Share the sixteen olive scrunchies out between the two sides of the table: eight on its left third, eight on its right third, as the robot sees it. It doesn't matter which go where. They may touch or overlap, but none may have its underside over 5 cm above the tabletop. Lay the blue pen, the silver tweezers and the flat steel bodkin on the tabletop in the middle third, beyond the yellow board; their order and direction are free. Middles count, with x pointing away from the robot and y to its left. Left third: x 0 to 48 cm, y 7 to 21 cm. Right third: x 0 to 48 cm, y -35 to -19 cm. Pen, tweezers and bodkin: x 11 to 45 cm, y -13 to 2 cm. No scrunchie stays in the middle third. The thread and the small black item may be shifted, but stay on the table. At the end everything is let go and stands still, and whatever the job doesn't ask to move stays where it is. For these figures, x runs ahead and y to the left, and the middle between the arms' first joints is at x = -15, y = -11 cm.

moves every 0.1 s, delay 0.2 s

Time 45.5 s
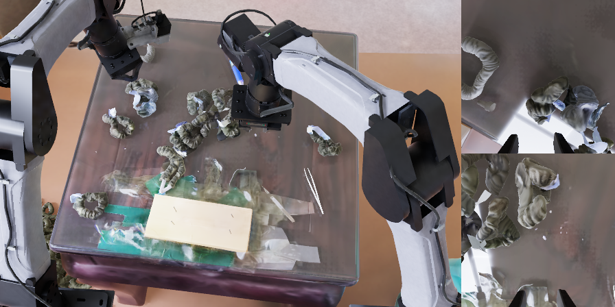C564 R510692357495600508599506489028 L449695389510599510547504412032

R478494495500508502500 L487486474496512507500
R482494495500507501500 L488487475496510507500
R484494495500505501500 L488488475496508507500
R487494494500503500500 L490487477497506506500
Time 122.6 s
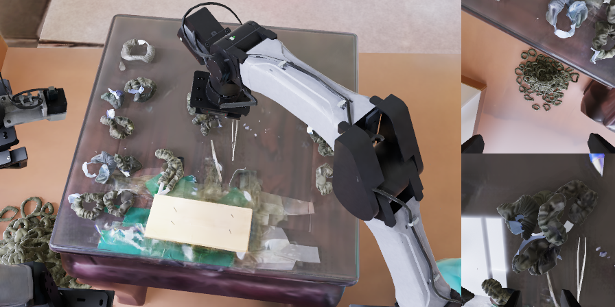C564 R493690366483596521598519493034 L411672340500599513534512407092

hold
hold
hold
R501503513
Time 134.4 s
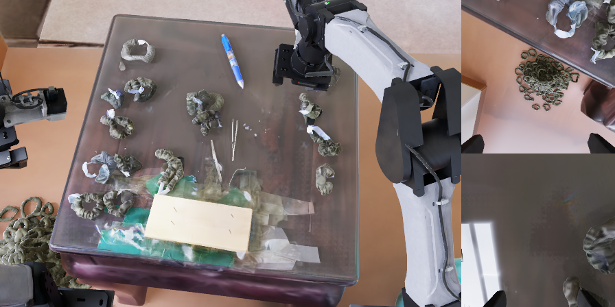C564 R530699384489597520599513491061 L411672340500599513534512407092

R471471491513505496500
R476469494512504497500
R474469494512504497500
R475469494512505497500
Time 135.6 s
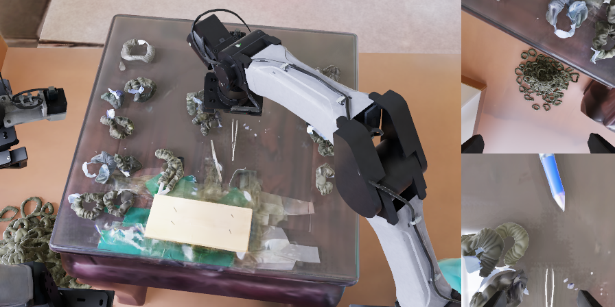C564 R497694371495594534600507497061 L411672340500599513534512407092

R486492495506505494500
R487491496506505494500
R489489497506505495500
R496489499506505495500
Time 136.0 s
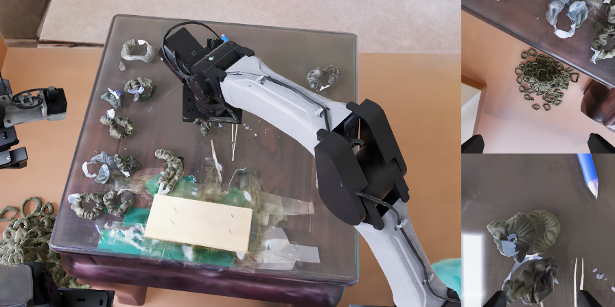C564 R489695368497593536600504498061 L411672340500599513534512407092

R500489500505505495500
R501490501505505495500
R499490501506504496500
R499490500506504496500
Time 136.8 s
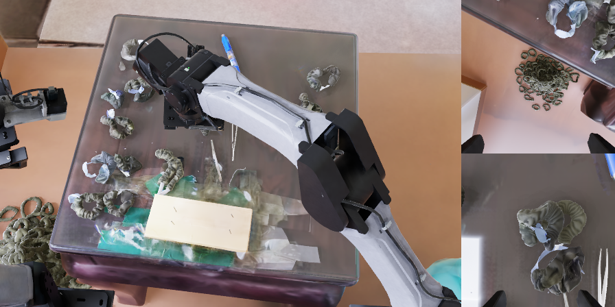C564 R483695366499592538600502498061 L411672340500599513534512407092

R505489503505504496500
R505489504505504497500
R505489505505504497500
R505489504505504497500
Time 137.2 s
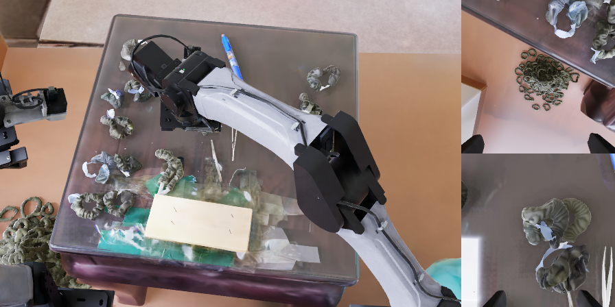C564 R483695365500592538600501497061 L411672340500599513534512407092

R504490504504503498500
R504494502503502498500
R503497501
R502498501
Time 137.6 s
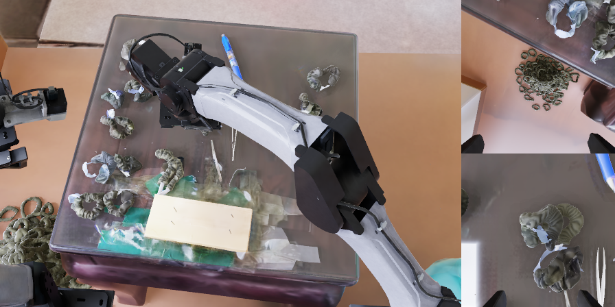C564 R484693366503591542600499495061 L411672340500599513534512407092

hold
hold
hold
hold
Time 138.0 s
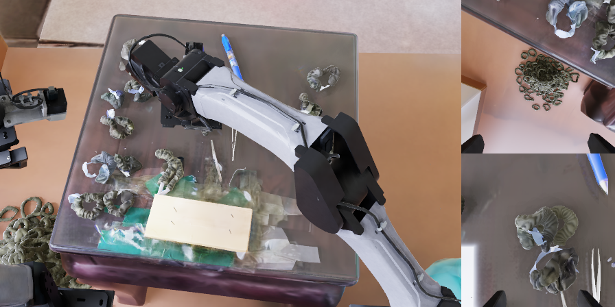C564 R485693366504591542600498494061 L411672340500599513534512407092

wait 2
R499503514500498500500
R499507528500497500500
R499517537499496500500
R504531538498495499500
R509539528496496498500
R506539519495496499500
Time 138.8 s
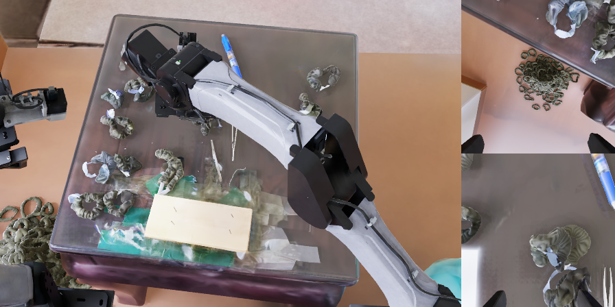C564 R484696376503589545600498496061 L411672340500599513534512407092

R498529512497496501500
R493521511499497503500
R493516511500497504500
R493515512500498505500
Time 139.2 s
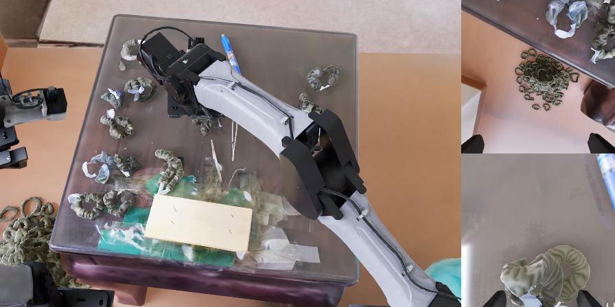C564 R486704378506591542600494497061 L411672340500599513534512407092

R495513511499498504500
R497514508498498503500
R498512507498498503495
R498509507498498503495
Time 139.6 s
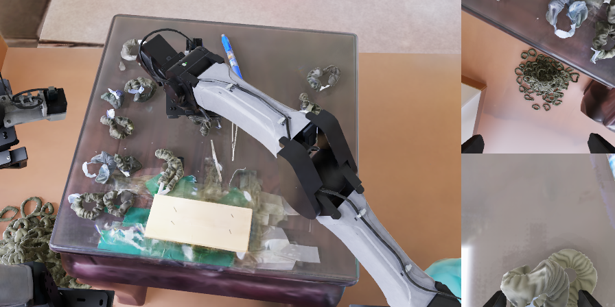C564 R485706379505590543600495498060 L411672340500599513534512407092

R498508507498499503491
R498508506498499503491
R499507505498499503491
R500506502499499502491
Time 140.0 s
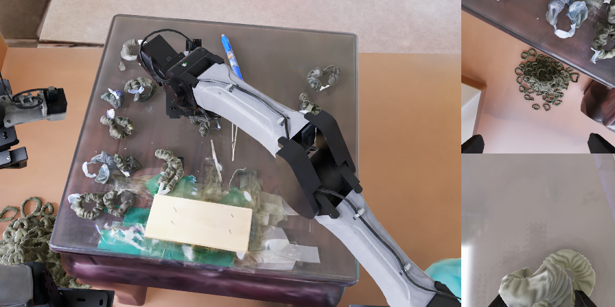C564 R484707380504590543600497498050 L411672340500599513534512407092

R501507500499499501491
R502507498498500499491
R502504496498500499491
R502503496498500499491
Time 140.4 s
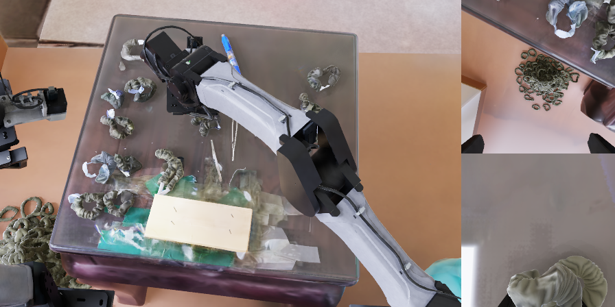C564 R484707382501590543600500499041 L411672340500599513534512407092

R502503496498500499491
R502503496498500499495
R502503496498500498495
R502503496499500499495
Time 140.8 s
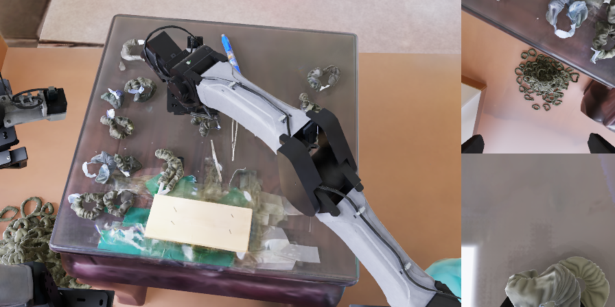C564 R484707382501590543600500499039 L411672340500599513534512407092

R502502497499500499506
R501493497
R501484496
R501471493
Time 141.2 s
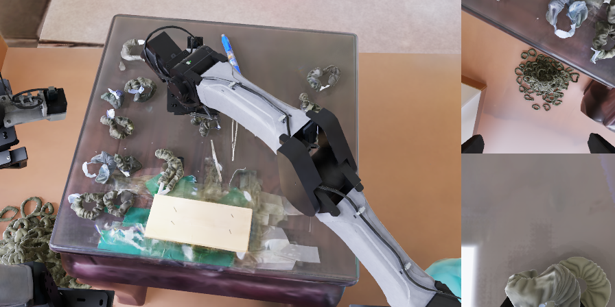C564 R484707382501590543600500499039 L411672340500599513534512407092

R500460491
R498455487
R498456482503501501500
R497457483504501502500
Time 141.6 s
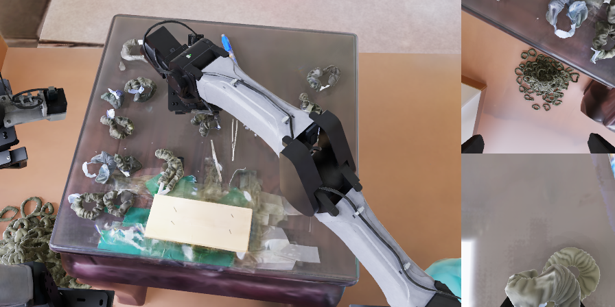C564 R485703379503592539600497499039 L411672340500599513534512407092

R494453485506501504500
R492451494508501506500
R492454500508502506500
R493459504508502506500
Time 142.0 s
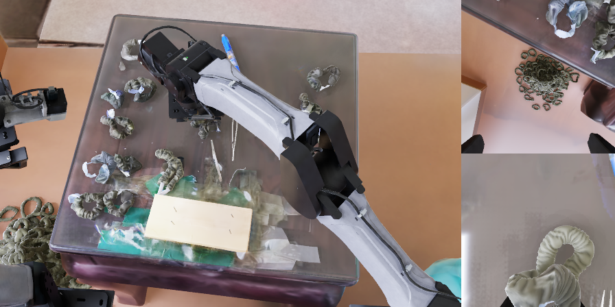C564 R486702373506593535600494500039 L411672340500599513534512407092

R493462504508502505500
R492462505508502506500
R492462505508502506500
R492463505508501506500
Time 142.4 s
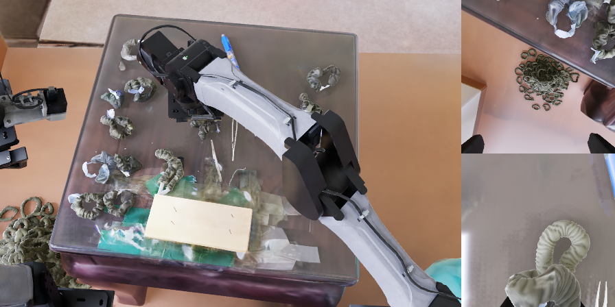C564 R487701373506593535600494500039 L411672340500599513534512407092

R494468504507501504500
R496478504506501503500
R500492503503501500500
R503505502
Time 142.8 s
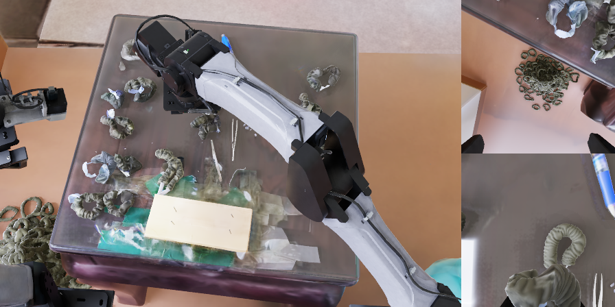C564 R484691374500591541600500499039 L411672340500599513534512407092

R504510500
R503509500
R502509500
R502509500
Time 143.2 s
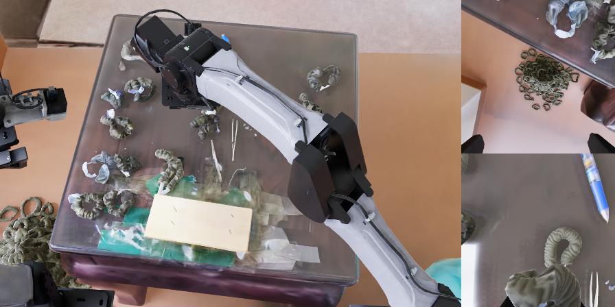C564 R484690374501591542600499498039 L411672340500599513534512407092

R501509500
R501509500
R501509500
R501509500
R501508500
R501508500
R501506500
R500503500
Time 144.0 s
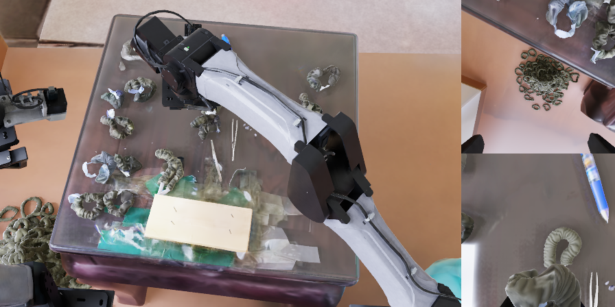C564 R484691374502591542600498498039 L411672340500599513534512407092

hold
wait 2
R512499508
R524500517
R523499516
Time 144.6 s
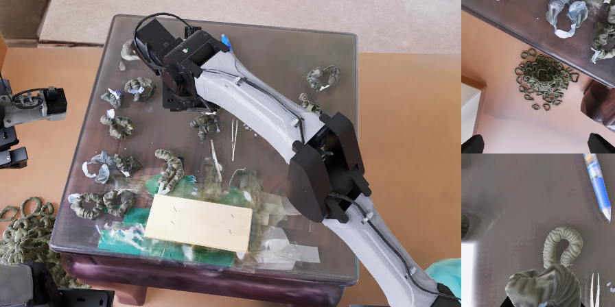C564 R485692374503591541600498498039 L411672340500599513534512407092

R527484525503500504500
R525469531506499508500
R526465532507498509500
R516466525506497509500
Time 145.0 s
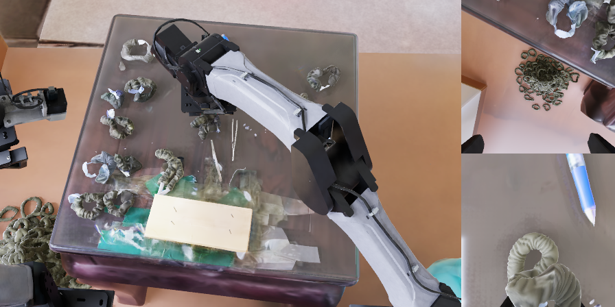C564 R496701378510593536599490497039 L411672340500599513534512407092

R516470525506497509500
R517474524504496508500
R523475526504496508500
R518473523504497508500
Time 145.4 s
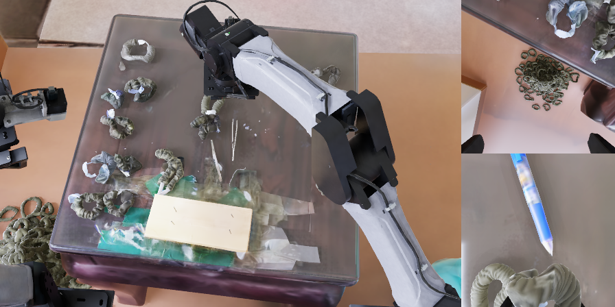C564 R505699385509592538600492496039 L411672340500599513534512407092

R520473523504497507500
R520472524505496508500
R523472527505495508500
R518471523505496508500
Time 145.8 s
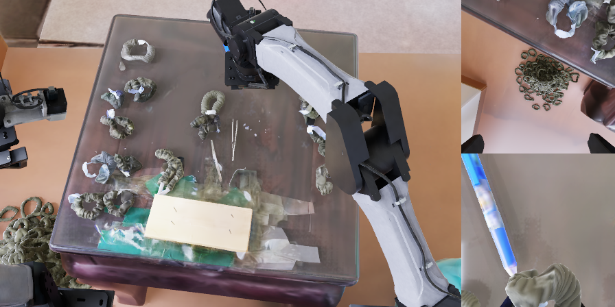C564 R515699391509592537600492496039 L411672340500599513534512407092

R520471524505497507500
R519471525506496507500
R522471529506496508500
R516470526506496508500
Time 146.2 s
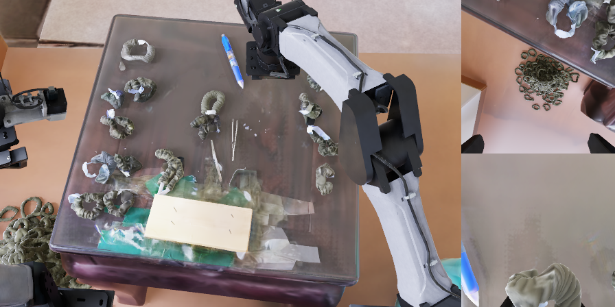C564 R526700397509593536600492496039 L411672340500599513534512407092

R518473529507497508500
R518482529505496507500
R521488529504496506500
R516492524503496505500
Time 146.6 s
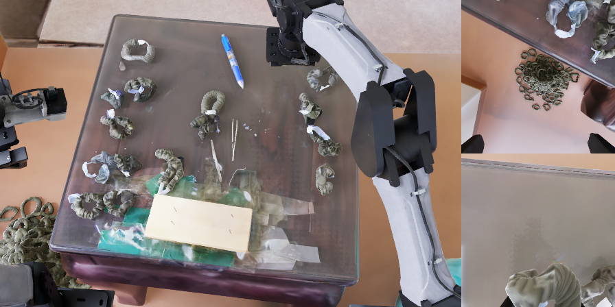C564 R534696403507592539600494495039 L411672340500599513534512407092

R510509515501496504500
R501519509499495504500
R496523509500495504500
R496524510500496505500
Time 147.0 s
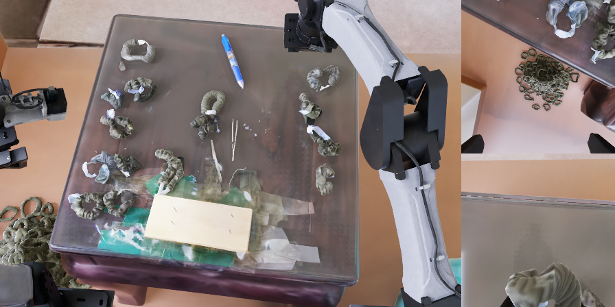C564 R541695409507591541600495495039 L411672340500599513534512407092

R498521510501497505500
R498517509501498505500
R498513508502498505500
R496512508502498505500
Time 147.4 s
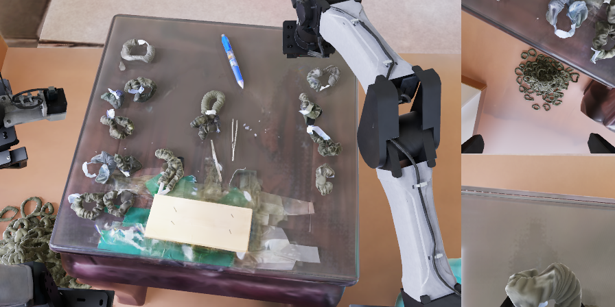C564 R541702410506591540600495496039 L411672340500599513534512407092

R496513507501497504500
R496512508501497504500
R496513507501498504500
R496508507502498505522
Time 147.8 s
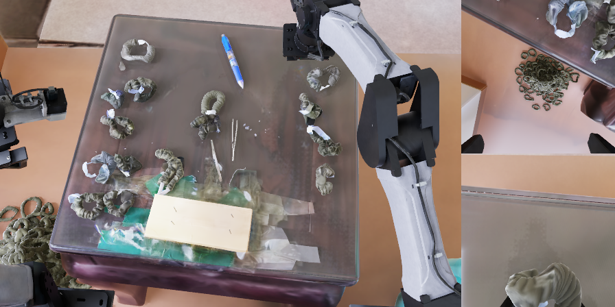C564 R541705411506592539600494496039 L411672340500599513534512407092

R496502508503498505522
R496501507503498505513
R497500506502498505500
R497501505501498505500
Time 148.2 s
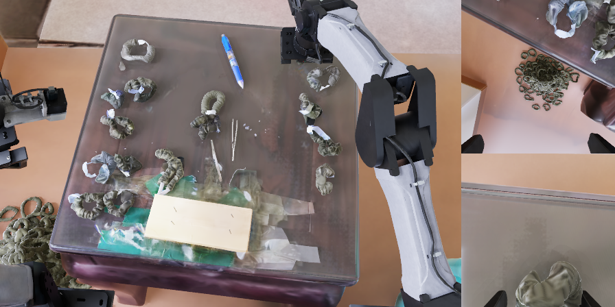C564 R541706411506591540600495496060 L411672340500599513534512407092

R497500505501498505500
R497500504501498504500
R497500502501499503500
R497500500
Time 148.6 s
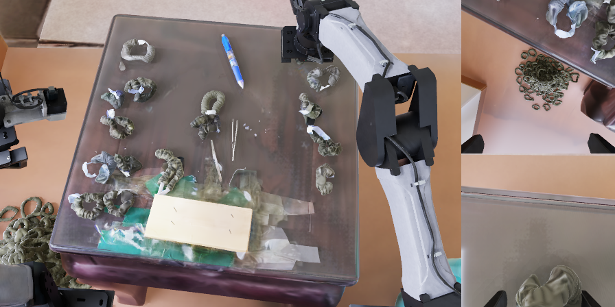C564 R541706412504591541600497497060 L411672340500599513534512407092

R498499500
R499497500
R500497500
R500497500
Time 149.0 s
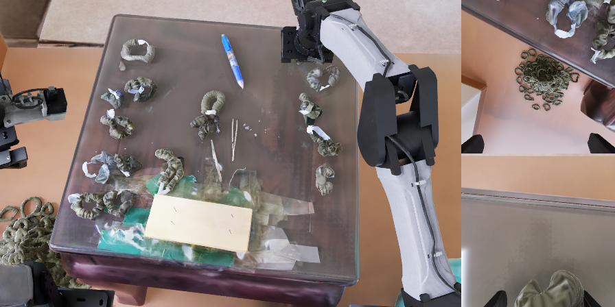C564 R541707413502591541600499498060 L411672340500599513534512407092

R500497500
R500497500
R500497500
R500497500
R500497500
R500497500
R500497500
R500497500
R500497500
R500497500
R500497500
R500498500
R500498500
R500498500
R500498500
R500498500
R500498500
R500498500
R500483497
R500469494
R496451488
R492435486502501501500
R482442479503504501500
R473458472503506501500
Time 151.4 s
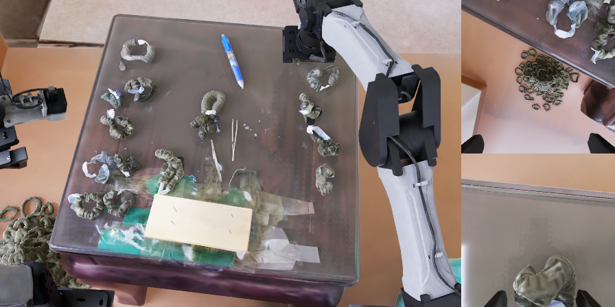C564 R542701410502592539600498498060 L411672340500599513534512407092

R467479465501507500500
R467498462498509499500
R471505465499511499500
R476503468500513499500
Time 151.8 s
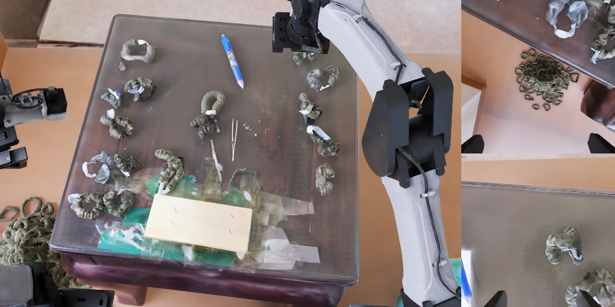C564 R529690399501592540600502495060 L411672340500599513534512407092

R476498470502513499500
R473492473504514500500
R473492472504513499500
R474494470504513499500
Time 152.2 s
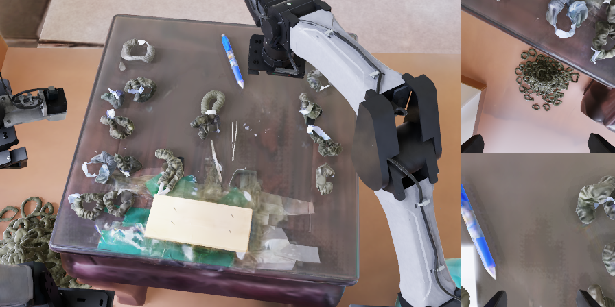C564 R520692390503593537599502488060 L411672340500599513534512407092

R476497468503514498500
R478498467502514498500
R478498467502514498500
R479498467502513498500
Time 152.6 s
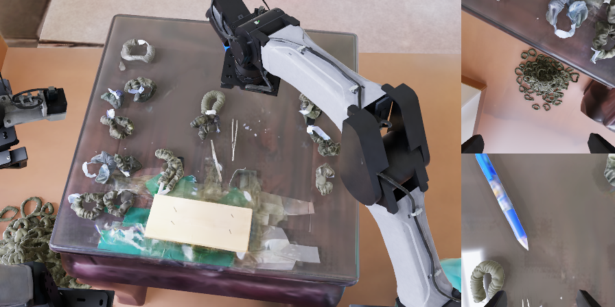C564 R507691380504592538598504479060 L411672340500599513534512407092

R479498467502513497500
R479498467502513497500
R477498468502514497500
R477500470502514497500
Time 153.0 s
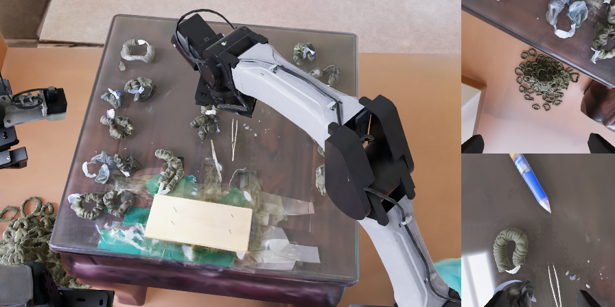C564 R497690369506593537596505471060 L411672340500599513534512407092

R488506481501511496500
R493517481499510493500
R496522482498510492500
R493521483499509492500
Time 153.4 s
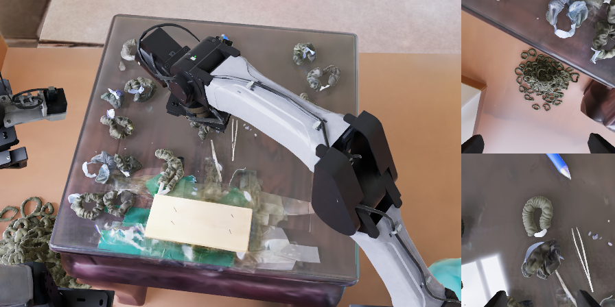C564 R488686362504592538593510466060 L411672340500599513534512407092

R493518483500508493500
R494516484500506493500
R500516490501505492500
R502517493501505492500
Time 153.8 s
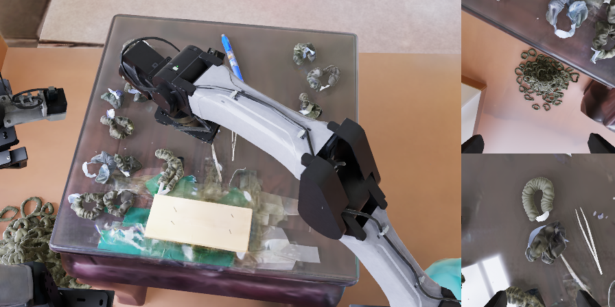C564 R483687357506593537591510460060 L411672340500599513534512407092

R503518494501505492500
R501518493501504492500
R500517492501504492500
R499517492501504492500
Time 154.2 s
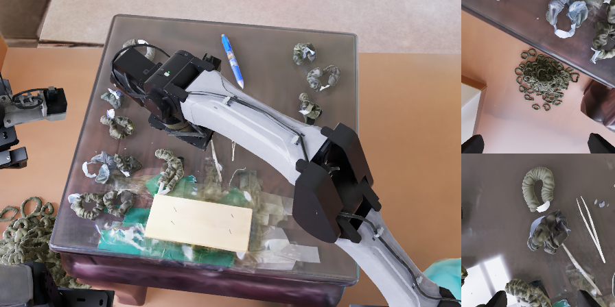C564 R482687355507593536590510457060 L411672340500599513534512407092

R501517493501503492500
R504517496500503492500
R507517497500502491500
R507517499501502492500
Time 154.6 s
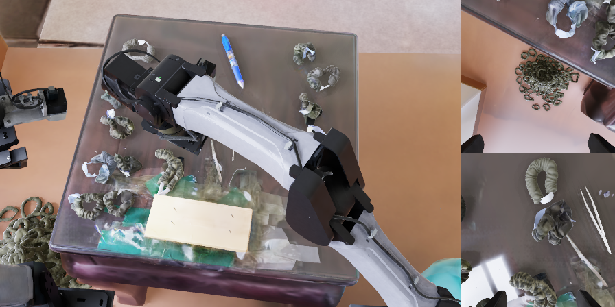C564 R480687353507593536589510456060 L411672340500599513534512407092

R507518499501502492500
R507518499501502492500
R506517498500501492500
R505512498500501494500
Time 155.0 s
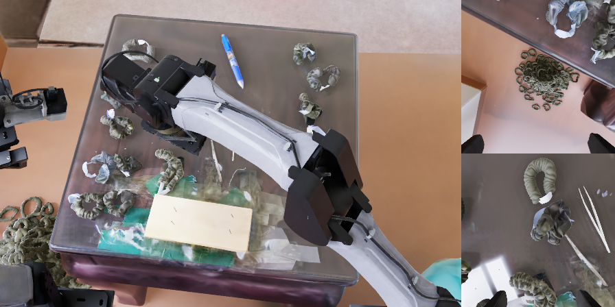C564 R481688354510593536589509455060 L411672340500599513534512407092

R502503499
R500495501
R499494502
R499495501
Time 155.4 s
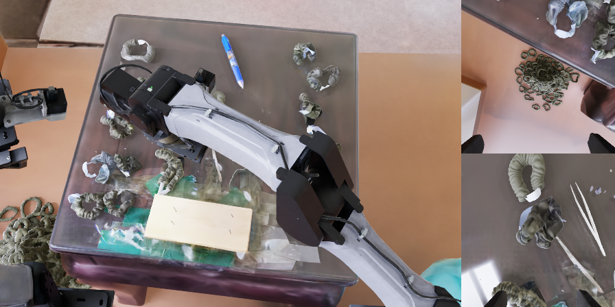C564 R482692353516592536589503454060 L411672340500599513534512407092

R499496500
R499497500
R499497500
R499498500
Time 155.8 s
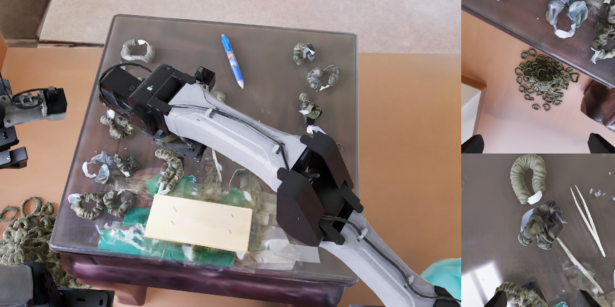C564 R482692353516592536589503454060 L411672340500599513534512407092

R499498500
hold
hold
R505502511500498499509
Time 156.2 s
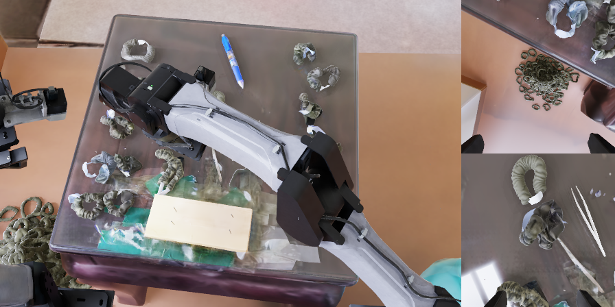C564 R482691353515592536589504454060 L411672340500599513534512407092

R511505523500496497509
R515510533501494496505
R520516542501493495500
R517530535501494495500
R510542524501495495500
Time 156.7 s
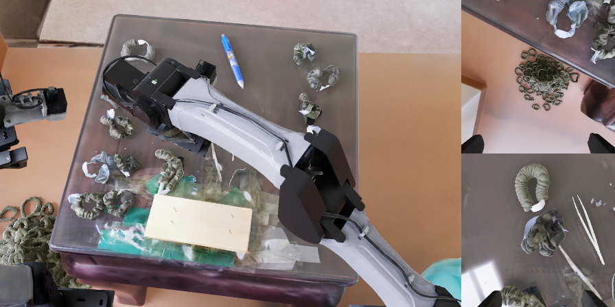C564 R485691358515592537590503457068 L411672340500599513534512407092

R503545511500496496500
R498538508501497498500
R497531508501497499500
R499529508
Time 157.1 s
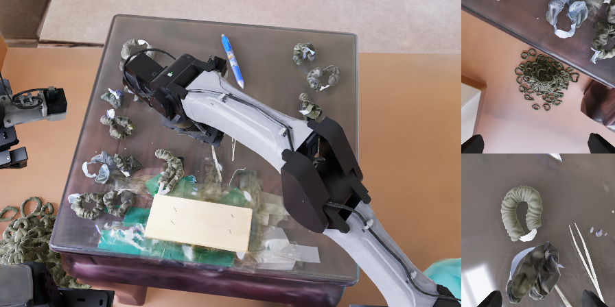C564 R488699363517591537591500458068 L411672340500599513534512407092

R501529508
R503529507
R503526505
R503522504
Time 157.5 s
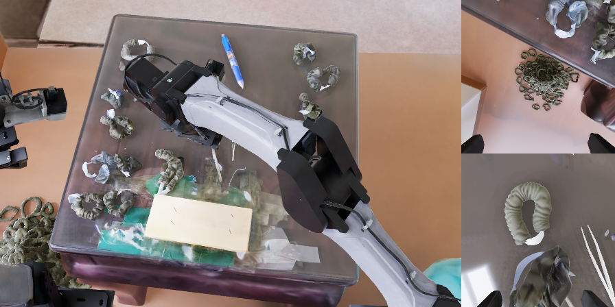C564 R487703364516591538591501459068 L411672340500599513534512407092

R502519504500498498495
R503518504500499498495
R504518503499499498491
R504517503499499498491
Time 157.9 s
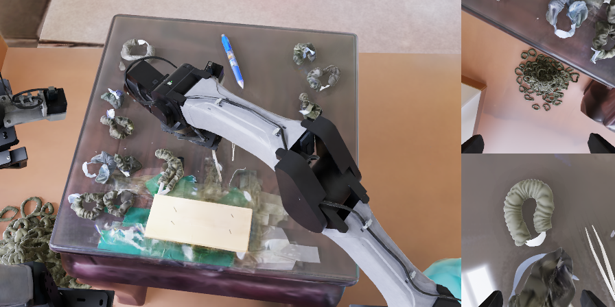C564 R487703364516591539592501460064 L411672340500599513534512407092

R504515503499499498491
R503511503500499498491
R503505503500500499491
R502500503500500500491
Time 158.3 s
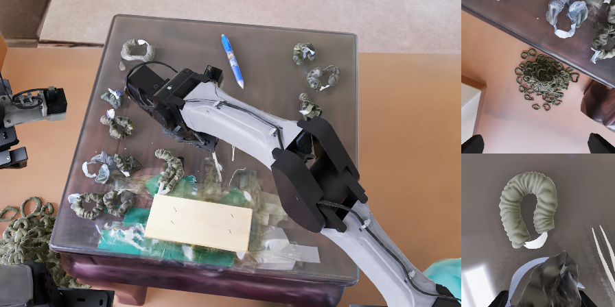C564 R488708364517591538592499461050 L411672340500599513534512407092

R503500502500501500491
R502501500500501500491
R501500499500500500495
R500500498500500500495
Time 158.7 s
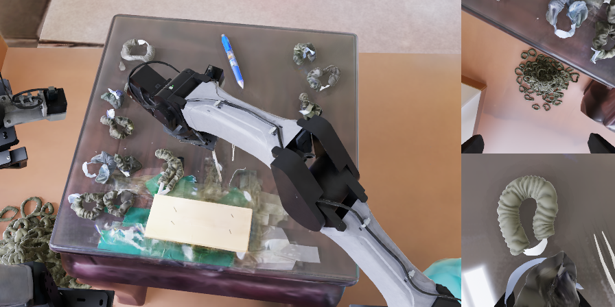C564 R488708365517591539592500461046 L411672340500599513534512407092

R501500498499500499491
R501500497499500499495
R501491497499500499491
R501481497499500499491
